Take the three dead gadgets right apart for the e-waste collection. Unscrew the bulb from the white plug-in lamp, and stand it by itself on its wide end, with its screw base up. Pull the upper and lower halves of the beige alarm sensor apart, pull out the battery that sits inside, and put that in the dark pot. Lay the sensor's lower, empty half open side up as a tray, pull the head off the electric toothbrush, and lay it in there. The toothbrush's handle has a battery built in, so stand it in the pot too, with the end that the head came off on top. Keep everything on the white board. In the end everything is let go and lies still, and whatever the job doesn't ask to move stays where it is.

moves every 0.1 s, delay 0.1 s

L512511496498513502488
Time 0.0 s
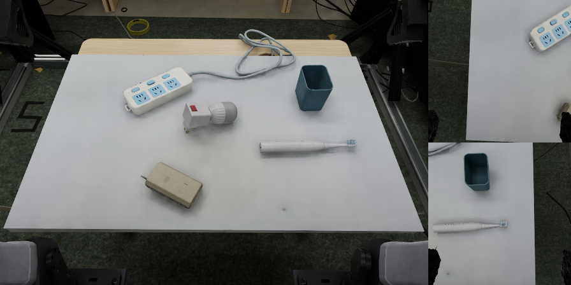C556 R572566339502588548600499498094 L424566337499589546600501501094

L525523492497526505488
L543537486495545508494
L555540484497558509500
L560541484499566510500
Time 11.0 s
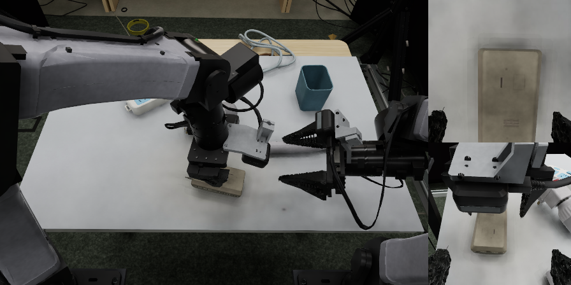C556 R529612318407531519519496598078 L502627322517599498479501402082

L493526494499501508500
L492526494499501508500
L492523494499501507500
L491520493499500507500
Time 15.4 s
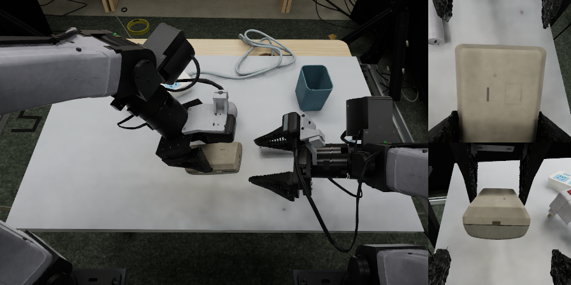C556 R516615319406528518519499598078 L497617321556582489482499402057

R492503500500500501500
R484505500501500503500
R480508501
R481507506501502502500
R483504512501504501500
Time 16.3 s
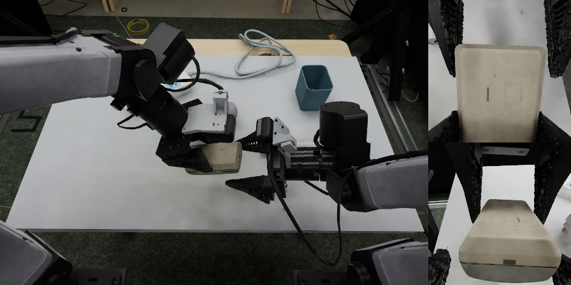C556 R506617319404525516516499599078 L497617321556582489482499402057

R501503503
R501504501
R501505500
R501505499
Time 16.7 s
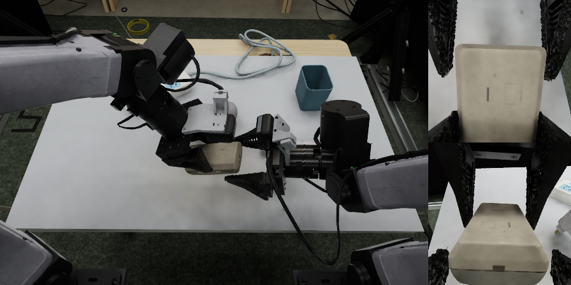C556 R506617321405524519518497598078 L497617321556582489482499402057

R501504499
R501503500
hold
R500501500500500500460
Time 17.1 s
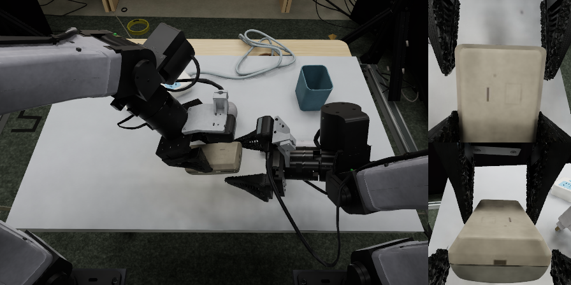C556 R506618320405525519519498598078 L497617321556582489482499402057

R500500500500500500460
R500500500500500500460
R500500500500500500460
R500500500500500500460
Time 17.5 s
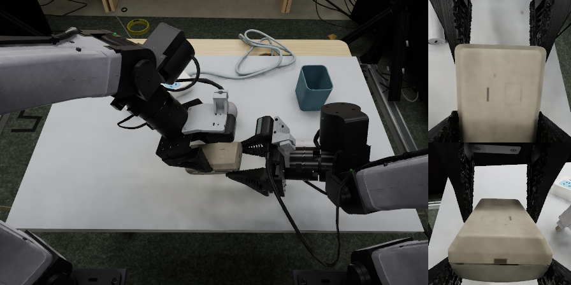C556 R506618320405525519519498598056 L497617321556582489482499402057

R500500500500500500460
R502504500 L496491501
R503508499 L492482501
R505512498 L489473502
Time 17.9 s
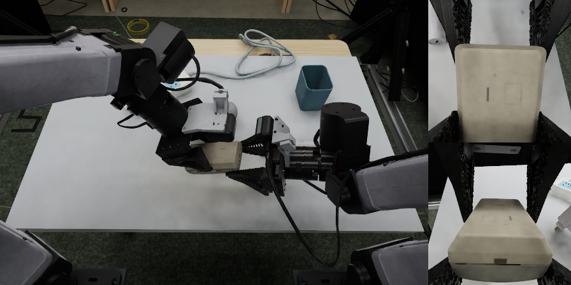C556 R506617321405524519519497598056 L497617322556582489482500402057

R506518496 L487467501
R507527495494501495490 L487463499499499496490
R507535495489502491490 L487461497499498494490
R502530501494501490490 L493461482491496483490
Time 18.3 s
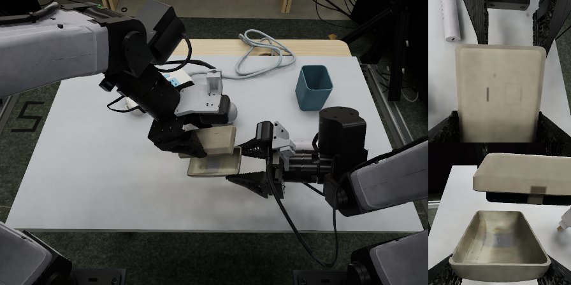C556 R506621320405525518517497598056 L494609325556582492485500401056

R499530505496500488490 L498461469482494472490
R498530506498500491507 L502457464475490462490
R498527506500500494500 L505456459471488457490
R499524506502500498500 L510456462472489457490
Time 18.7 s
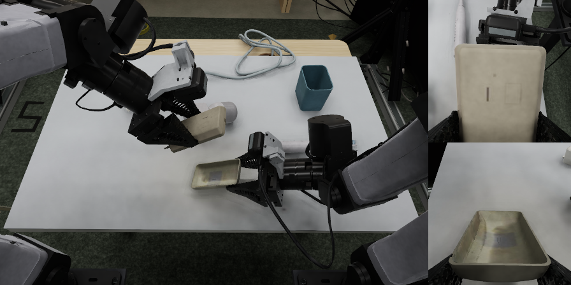C556 R507631319408535516518502598056 L491598321575566490495490401056

R499523506503500499500 L512454469476490458490
R500515505503500499500 L511457477480492463490
R500507504503500499500 L508461483484494467490
R500500504503500499500 L506464487487496472490
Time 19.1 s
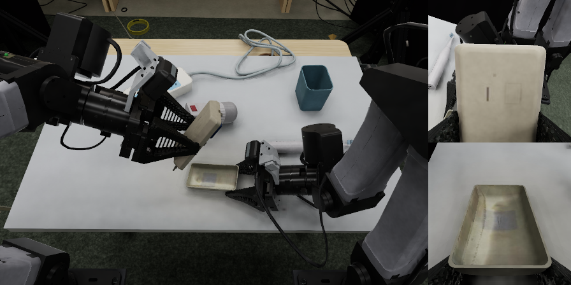C556 R506638320408536516518502598056 L493589312594533492503467406056

R500500503 L505467489489497475490
R500500502 L504469490492497478490
R500500502 L503470490494497480490
R500500502502500499521 L502470489496498482490
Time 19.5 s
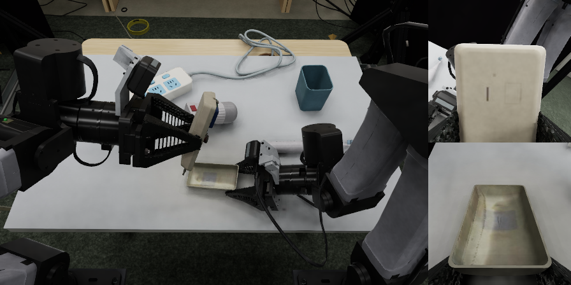C556 R506638320408536516518501598056 L494583310599511497503453412056

R500500502501500499521 L501471489498498483490
R499500501501500500512 L501477490501498487490
L501484492503498491490
L501489494503498494490
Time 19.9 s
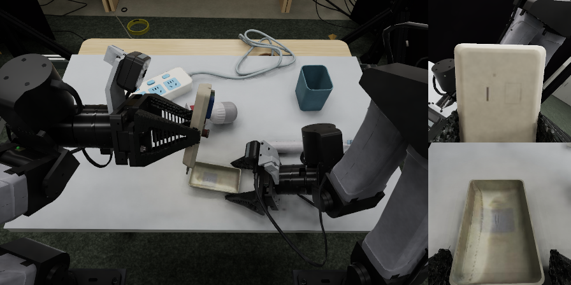C556 R507638321409536518519499598076 L494577308600499497497447415056

L500495496503498496490
L500499496503498497490
L500500497503498498490
L501500497503498498490
